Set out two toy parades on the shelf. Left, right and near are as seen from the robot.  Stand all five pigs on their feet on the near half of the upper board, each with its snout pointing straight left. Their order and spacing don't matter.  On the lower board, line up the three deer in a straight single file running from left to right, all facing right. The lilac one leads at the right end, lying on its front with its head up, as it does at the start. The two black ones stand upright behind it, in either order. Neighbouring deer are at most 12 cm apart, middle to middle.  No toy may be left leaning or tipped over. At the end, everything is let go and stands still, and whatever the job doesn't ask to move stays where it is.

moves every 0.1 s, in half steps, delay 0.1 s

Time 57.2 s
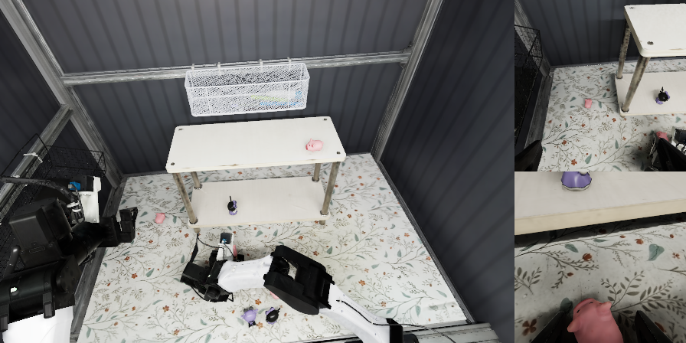C546 R473717361518548586598496481057 L412627340504549587600501495094

R492498502498498504492
R494498498498498504492
R494498498498500504492
R496496500500500502492
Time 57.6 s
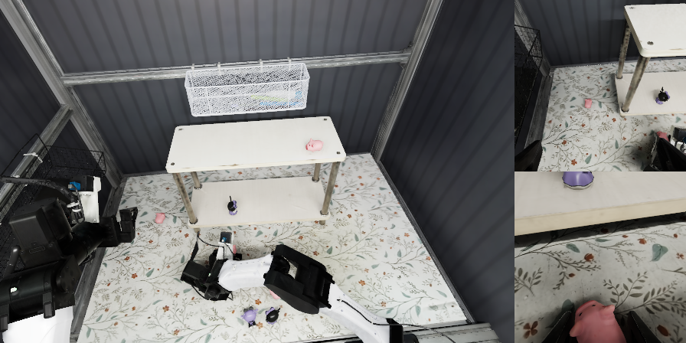C546 R473717361517549585598496482046 L412627340504549587600501495094

R498496500500500502492
R498494500500500502492
R498494500502500502492
R498494500502500502492
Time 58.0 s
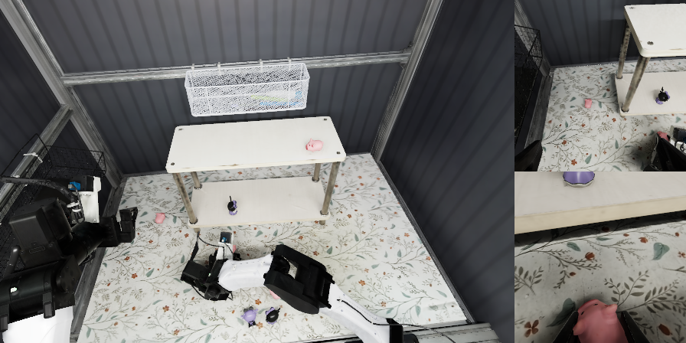C546 R473717361517550585598496482034 L412627340504549587600501495094

R498494500502500502492
R498494500502500500492
R500496500500500500495
R500496500500500500495
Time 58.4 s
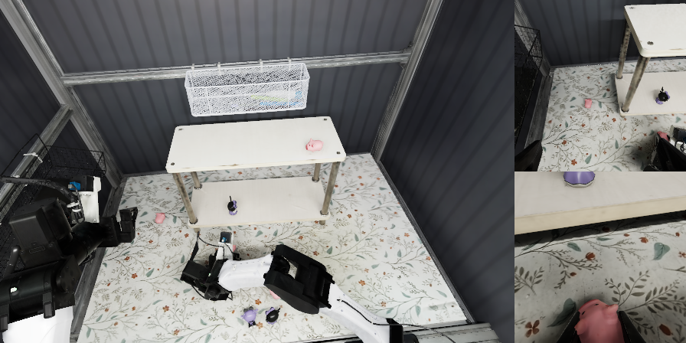C546 R472717361517550585598497482031 L412627340504549587600501495094

R504482496500500496506
R510468492498500494500
R508450492
R504432494500500498500
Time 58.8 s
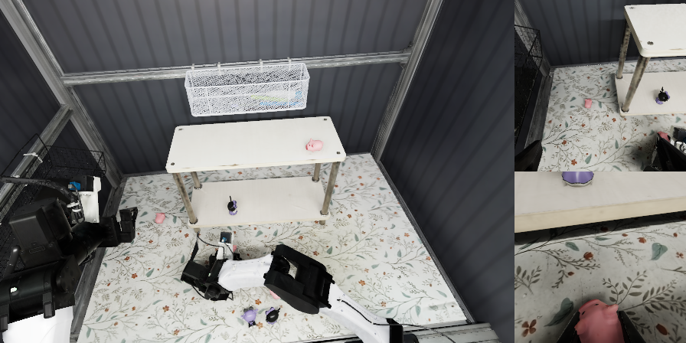C546 R473717361518550585598494482031 L412627340504549587600501495094

R496424496502502504500
R492424498504502508500
R494438498504502508500
R498454496504500506500
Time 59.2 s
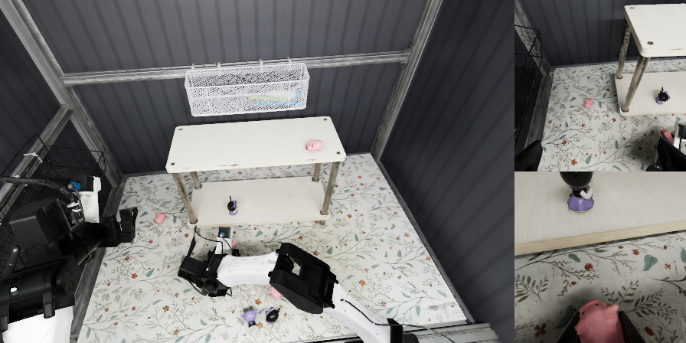C546 R473710361519550585598494482031 L412627340504549587600501495094

R498464494
R498468496
R498470496
R498472496
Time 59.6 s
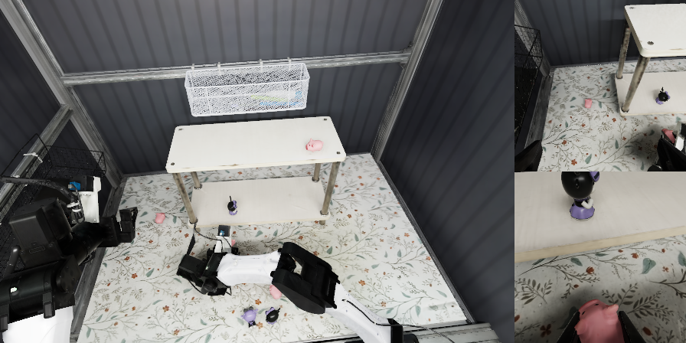C546 R473708361518550585598495482031 L412627340504549587600501495094

R498472496
R498472496
R498472496
R498474498
R500482498
R502492500
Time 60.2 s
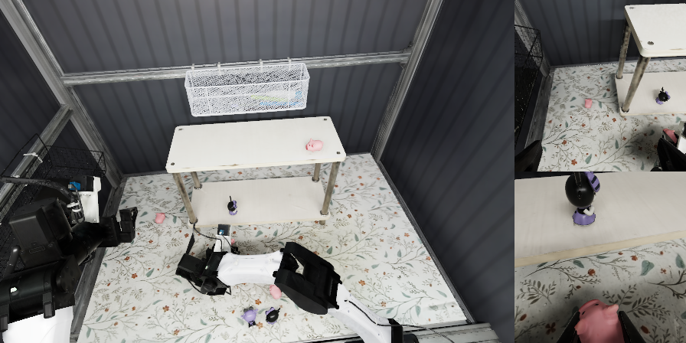C546 R472705360517550585598496482031 L412627340504549587600501495094

hold
hold
hold
R488502503492490490500
R476502507487478481500
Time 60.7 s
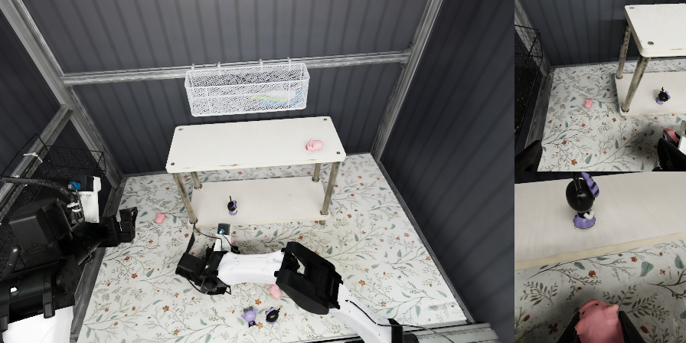C546 R472704360517550585598497482031 L412627340504549587600501495094

R461492516481468479500
R449488524475460479500
R440476531475456483500
R438466541477454485500
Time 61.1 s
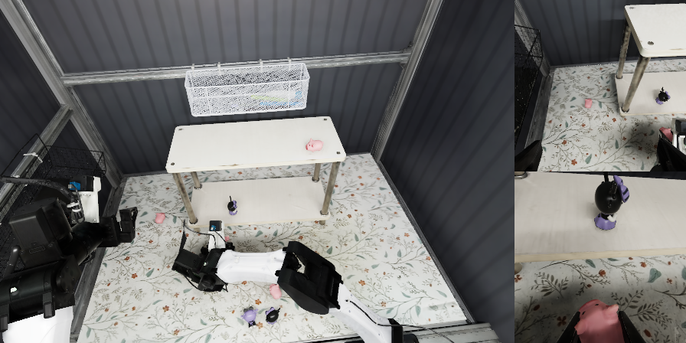C546 R467702362511554584599487495031 L412627340504549587600501495094

R442462539479452487500
R442460533479450489500
R445460519480446491500
R449454510482444493500
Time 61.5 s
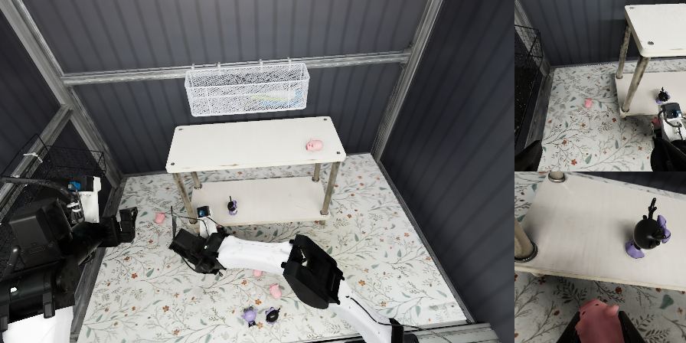C546 R461696368500561579597480516031 L412627340504549587600501495094

R458446496486442493500
R461438488488442497500
R469428474490440500500
R480430465490440500500
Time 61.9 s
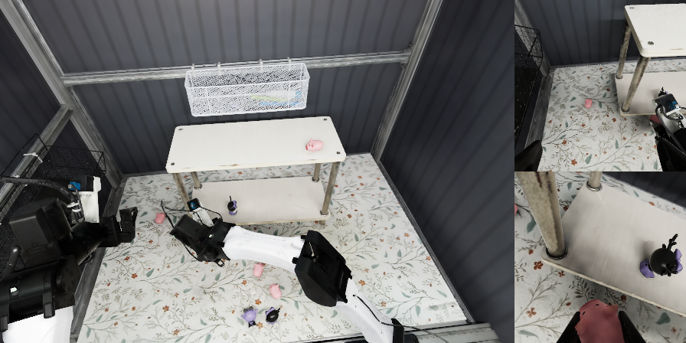C546 R457687367485567573589477539031 L412627340504549587600501495094

R496426458490440502500
R506420456490440504500
R522408461490442508500
R530400469491444512500
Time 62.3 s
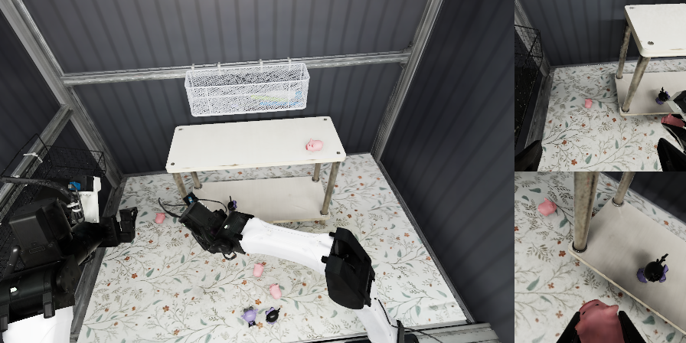C546 R458674362468569565577479560031 L412627340504549587600501495094

R537398480491448514500
R539404486491452516500
R539410490491452516500
R539408490491454518500
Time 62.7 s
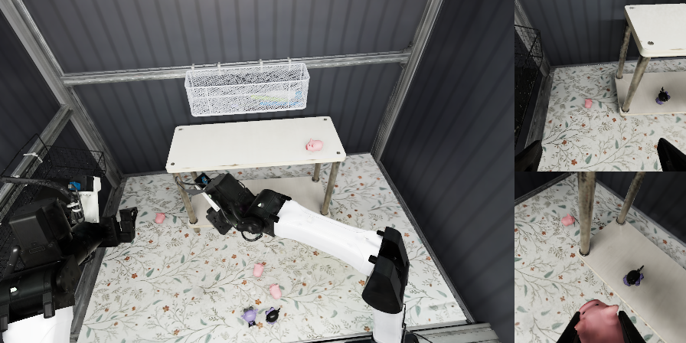C546 R468655361452568556566485574031 L412627340504549587600501495094

R537398490493452522500
R535382488497450526500
R539372490501448530500
R542370492503446530500
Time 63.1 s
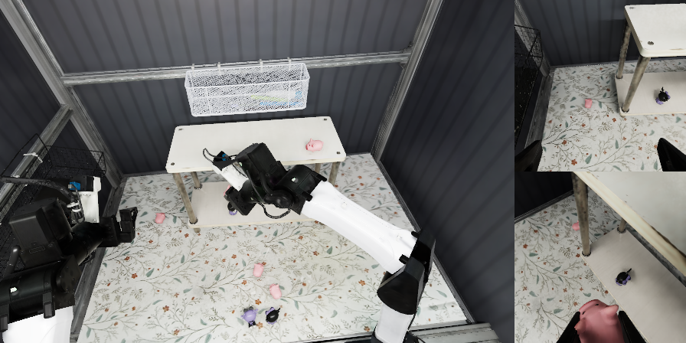C546 R478640363440565547556492583031 L412627340504549587600501495094

R545388520507448528500
R548404546509450526500
R529452563507456520500
R508504574501460512500
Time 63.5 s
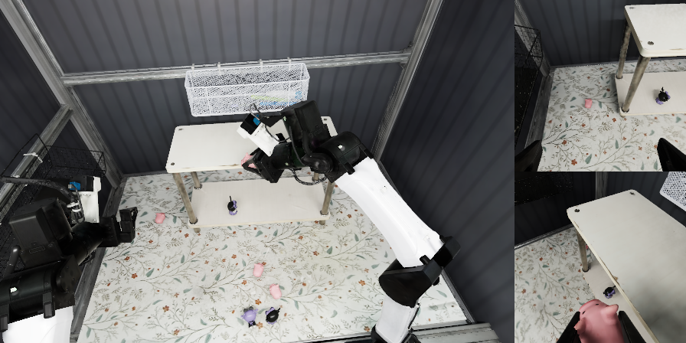C546 R491617370426552542546493589031 L412627340504549587600501495094

R495538572496462508500
R487536553496468508500
R490534546498474510500
R492532540498480508500
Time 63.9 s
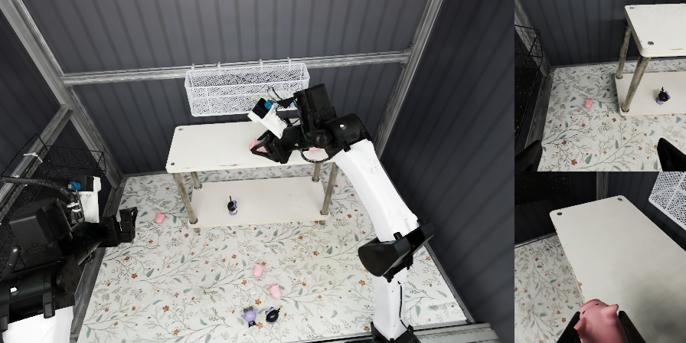C546 R494620382422552535538495592031 L412627340504549587600501495094

R488532541500482510500
R488538547498484508500
R488540543498486508500
R486534541500486508500
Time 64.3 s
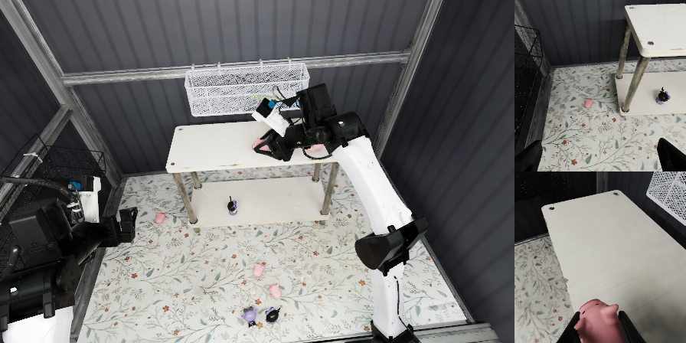C546 R496623387421552533537497593031 L412627340504549587600501495094

R485522529502486508500
R479520523502486508500
R475520519502486508500
R473522517500486508500
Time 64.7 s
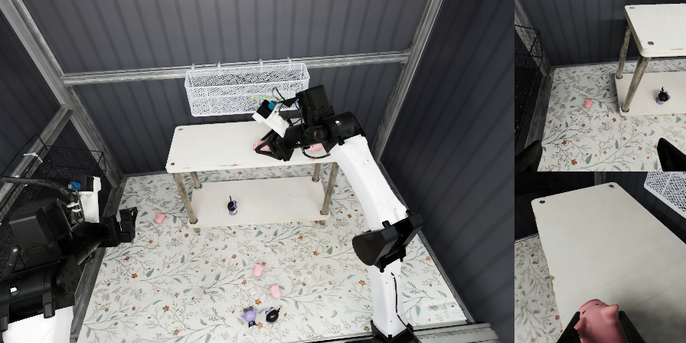C546 R496626390421553532537498593031 L412627340504549587600501495094

R471526517500486508500
R469532519500484508500
R469532519500486508500
R471530517498486508500
R473522515500486508500
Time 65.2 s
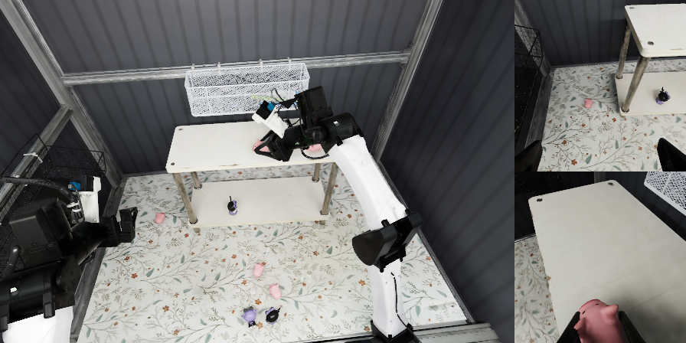C546 R496628390422553532537498593031 L412627340504549587600501495094

R475516513502486508500
R475516513502486508500
R475516513500486508500
R477516511500488508500
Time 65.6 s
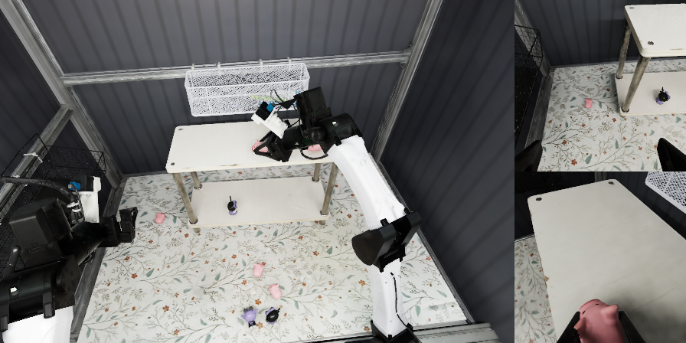C546 R495629391421553531536499593031 L412627340504549587600501495094

R484508507500490506500
R492496500502494506500
R498496496
R500496496
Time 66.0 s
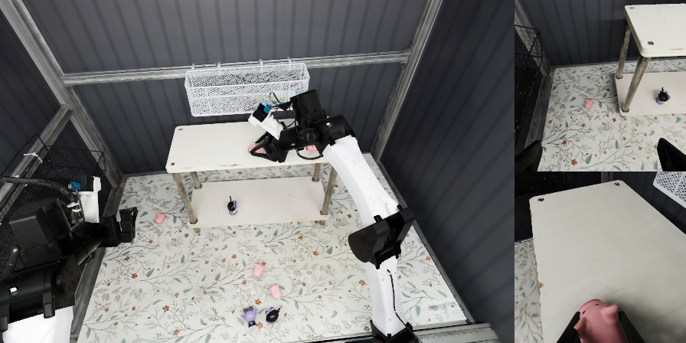C546 R492631393418550527531500595031 L412627340504549587600501495094

R502498496
R504496496
R504498496
R504498496
R502498494
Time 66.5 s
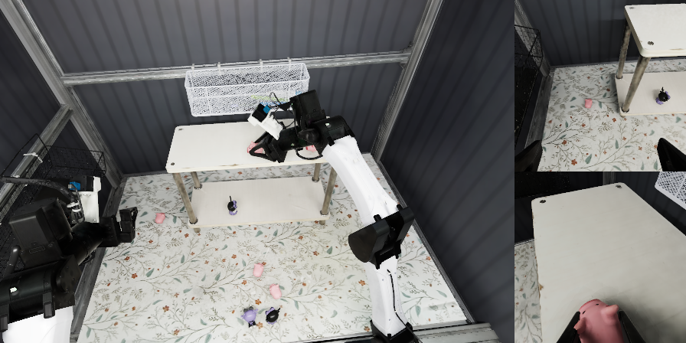C546 R492631393417549526530500595031 L412627340504549587600501495094

R504498494
R504498494
R504498496
R504498496
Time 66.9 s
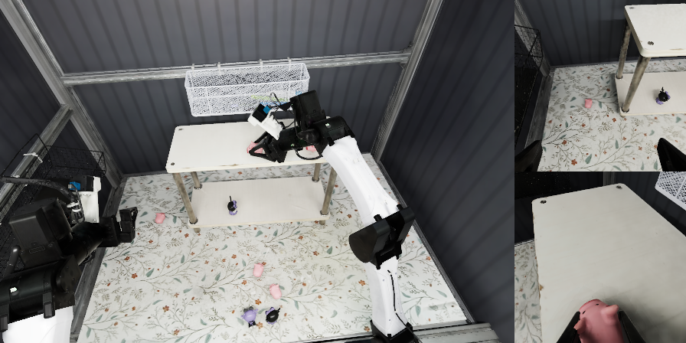C546 R492631393417549526530500595031 L412627340504549587600501495094

R504498496
R504498498
hold
hold
hold
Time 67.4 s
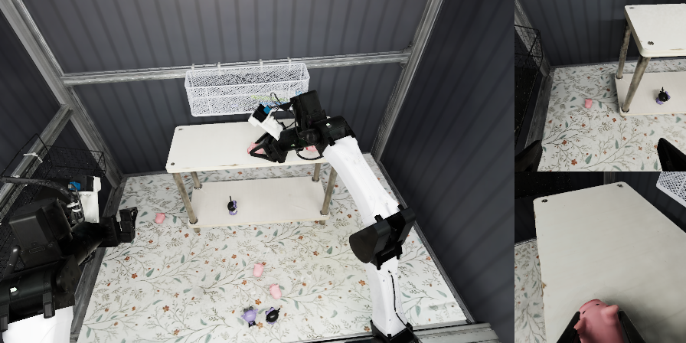C546 R492631392417550526530501595031 L412627340504549587600501495094

hold
R502498502502500498540
R500498500502500498540
R500496502502500500527
R496496504
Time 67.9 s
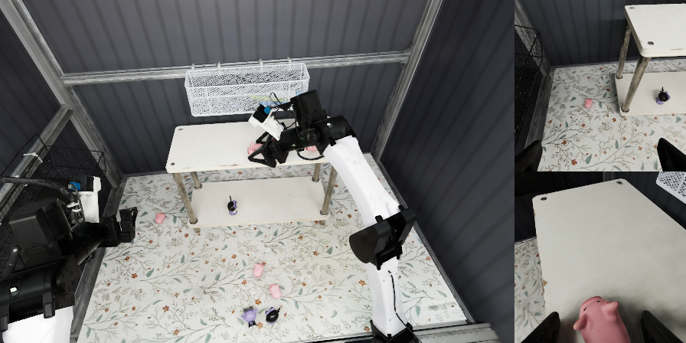C546 R493631392418551526531501595070 L412627340504549587600501495094

R498498504
R496496504
R498496504
R496498504
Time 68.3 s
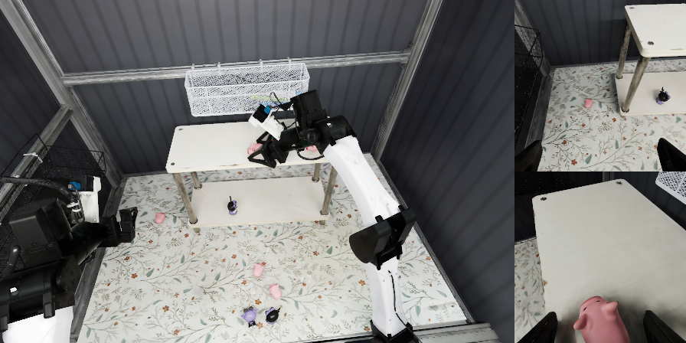C546 R493630392418551527531501595073 L412627340504549587600501495094

R504502496498496500500
R513504487496494498500
R527500477494494498500
R539500472490494498500
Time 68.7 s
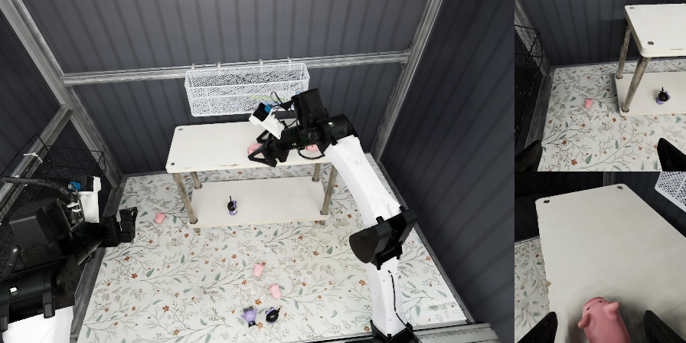C546 R493629391418551527530499595073 L412627340504549587600501495094

R557484473494496498500
R567466471498498500500
R552436456514496501500
R533416438526494501500
